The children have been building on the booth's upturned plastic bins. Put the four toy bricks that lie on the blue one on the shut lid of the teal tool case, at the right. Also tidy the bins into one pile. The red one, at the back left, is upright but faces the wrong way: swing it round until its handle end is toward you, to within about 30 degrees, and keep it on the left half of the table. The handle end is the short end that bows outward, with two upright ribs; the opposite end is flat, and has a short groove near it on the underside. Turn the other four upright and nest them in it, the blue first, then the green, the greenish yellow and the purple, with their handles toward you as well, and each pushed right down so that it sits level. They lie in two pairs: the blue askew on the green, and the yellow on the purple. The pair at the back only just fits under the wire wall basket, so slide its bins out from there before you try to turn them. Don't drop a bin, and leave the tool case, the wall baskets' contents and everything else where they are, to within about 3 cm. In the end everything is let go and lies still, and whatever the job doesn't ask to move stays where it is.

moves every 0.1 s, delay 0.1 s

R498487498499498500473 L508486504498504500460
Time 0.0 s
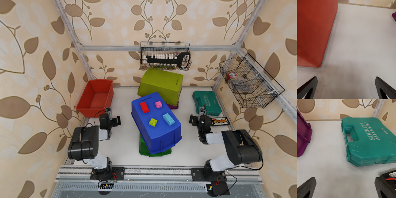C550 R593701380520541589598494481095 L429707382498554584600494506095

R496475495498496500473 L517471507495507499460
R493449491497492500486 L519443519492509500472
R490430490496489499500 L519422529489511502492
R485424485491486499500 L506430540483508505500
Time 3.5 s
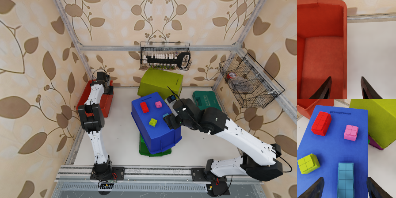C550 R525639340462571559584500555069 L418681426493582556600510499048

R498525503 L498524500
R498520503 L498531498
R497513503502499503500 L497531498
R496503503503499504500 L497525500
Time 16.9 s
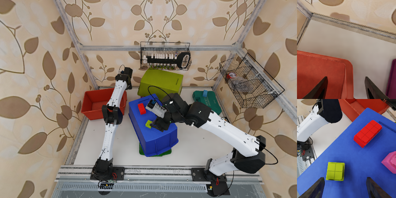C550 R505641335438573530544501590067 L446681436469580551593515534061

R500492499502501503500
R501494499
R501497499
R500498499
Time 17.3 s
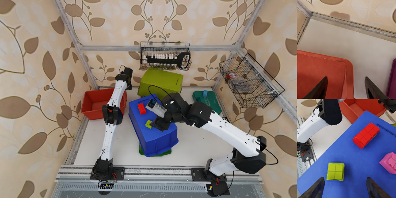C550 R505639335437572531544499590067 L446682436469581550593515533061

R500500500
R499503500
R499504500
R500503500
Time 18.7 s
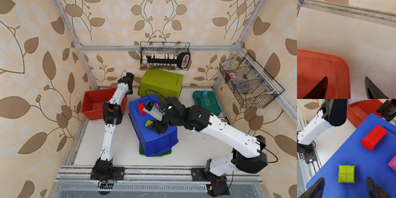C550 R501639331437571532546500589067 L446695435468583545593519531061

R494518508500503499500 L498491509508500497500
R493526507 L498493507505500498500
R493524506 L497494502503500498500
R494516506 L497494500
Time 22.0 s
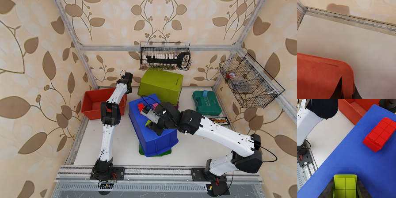C550 R498648333439571534549499587031 L445692436468580550593517532010

R501486501 L503496498
R502472502 L503490493
R524464518500507500490 L503485488501502498491
R544469533499513499490 L504481484501505498491
R568492547497520496490 L506483482501509498491
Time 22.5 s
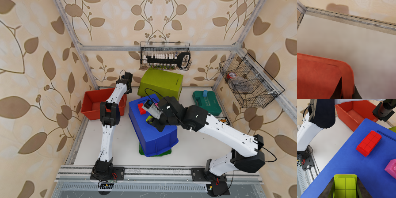C550 R501637337437567539552500585031 L445691435470581551594516530010

R579502549496521496490 L509486482501512499491
R581502548497521497490 L510491479501516501491
R579505547497520498490 L510494477501520501491
R574509547496519498490 L515496473501525502491
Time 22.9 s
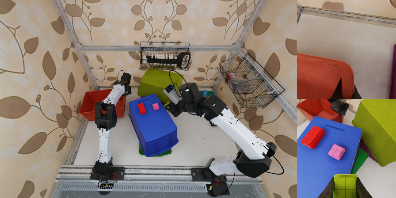C550 R528634356452568555575499566031 L447687427478582553597513521010

R572512548496518498490 L521496471502529501491
R570515548496518499490 L527496469502533501491
R568518551496518499490 L529496467502535500491
R565525555496518500490 L528497466502536500491
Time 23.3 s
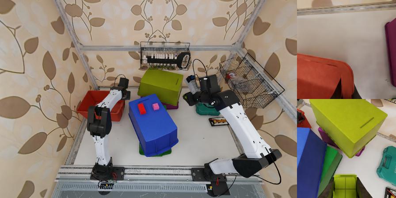C550 R556636373470569566591499542031 L450686415489582556599514499010

R564528558498518501490 L526498465502536500491
R563532559500518501490 L519499465502536499491
R562536559501519501490 L513499465502537499491
R560547558501519501490 L508500464502537499491
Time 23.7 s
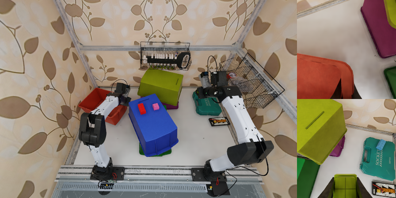C550 R580645389488572569598499518031 L455686402507582556594513470010

R559554558501520501490 L503501464503537499491
R558561556501522501490 L501501463502537498491
R558563556503522501490 L500502462502538498491
R557566554504523500490 L495503461501539498491
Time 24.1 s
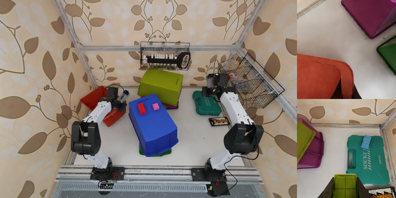C550 R599663405503573568600499497031 L451684391523582553582513445010

R558567553504523500490 L491504458501540498491
R551564547504520500490 L485505457500540498491
R544560542504518500490 L481506456500540498491
R531548532505512500490 L478505458499539497491
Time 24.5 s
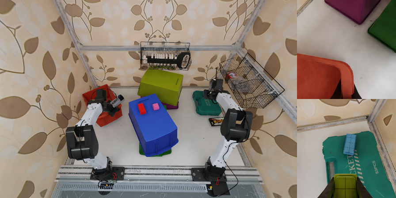C550 R616686418517574565597499476031 L443684382537582545563513424010

R520539526506508500490 L477502462499537496491
R512528520506504499490 L476502470499534495491
R508528515504503500490 L475503474500532495492
R506525509 L477503477500527494491
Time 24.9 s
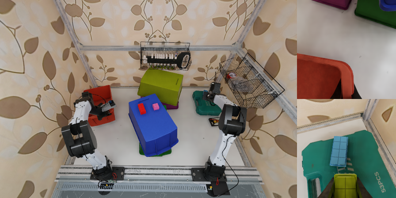C550 R622697424522571566595499469031 L429684373546583533541513410010

R505522504 L480502479499523494491
R504518502 L486505483499517494491
R503515501 L491509486499513493491
R502516500 L497513489499510493491
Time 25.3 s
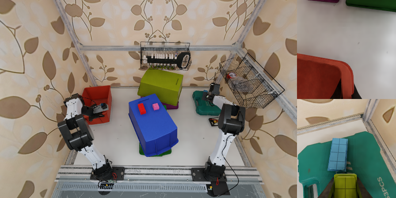C550 R622699426523570568595500468031 L419685370550582526527514405010

R502517500 L499516491498507493491
R502516499 L504517492497505493491
R502512499 L507518492496504493492
R501505499 L508517492495504493491
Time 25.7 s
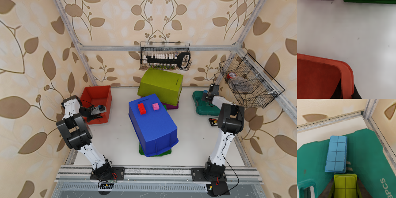C550 R623703426523571566594500467031 L416687370551582526522517404010

L509516491495503493491
L509514491494503493492
L509514490494503493491
L509513490494503493491
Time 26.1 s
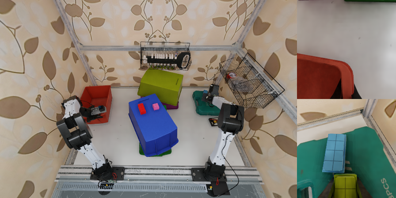C550 R623703426523571566594500467031 L415688370551582527522518404010

L509513490494503493491
L509512489494502493492
L510509488493501493491
L510506488492500493491
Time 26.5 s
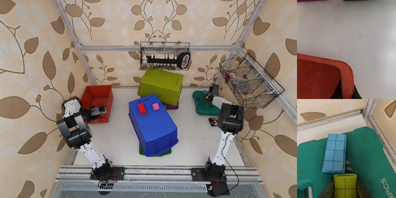C550 R623703426523571566594500467031 L415689371552581527519520404010

L510504488492499494491
L509503488492498494491
L509502488492498495491
L508502489492498495491
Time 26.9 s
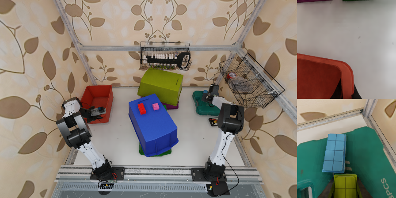C550 R623703426523571566594500467031 L415690371554580527518520404010

L507502489492498496491
L507501490492498496491
L506501491493498497491
L505501492494498497491
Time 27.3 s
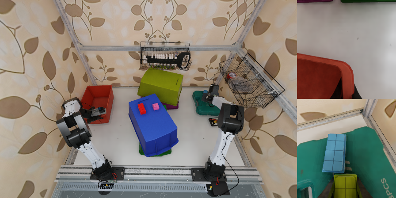C550 R623703426523571566594500467031 L416690370555580525519518403010

L504501492494499498491
L504501492494499498491
L504501492494499498491
L504501492494499498491
L504501492494499498491
